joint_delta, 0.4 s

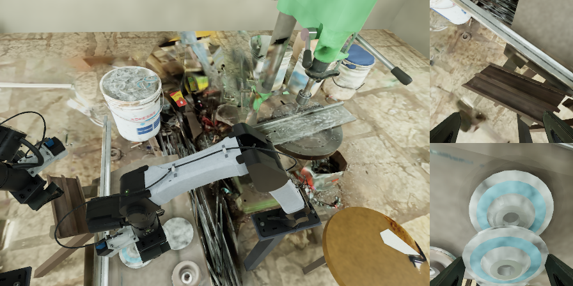R joints 86 125 100 -67 -1 -16, 24 8 50, -1 -5 -100, 98 21 -2, 87. L joints -40 60 43 -44 0 16, 198 235 133, 38 -31 -87, -80 -59 -13, 92. Camera -229 -3 739, 59 -27 -76, -28 -95 13

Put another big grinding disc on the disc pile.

R502502531507508502489 L502499500500503503501
